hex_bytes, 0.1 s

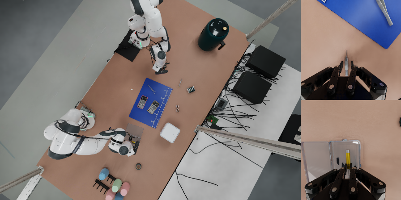R -204 1400 -245, -1 100 0, -31 0 -95, 14. L 93 1400 499, 0 100 0, -99 0 -16, 33. Camera 1423, 0 99 12, 100 0 0

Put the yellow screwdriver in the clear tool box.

7FF7FF807800800800FFF801803805800800800A05
